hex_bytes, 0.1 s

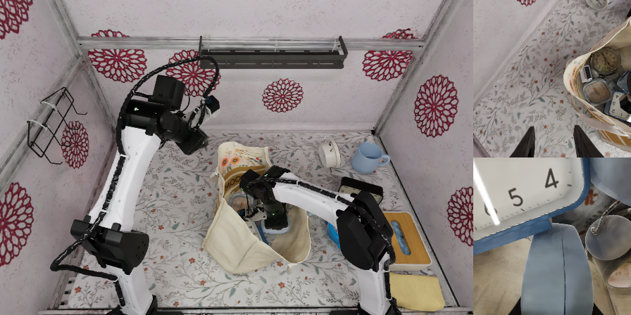R 137 817 411, 24 97 8, 0 -9 100, 39. L -100 557 529, 35 80 49, 64 18 -75, 41. Camera 891, 0 77 64, 100 0 0

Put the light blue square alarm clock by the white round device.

8088007DE7DB8158B5C3E8008008008008008008F2
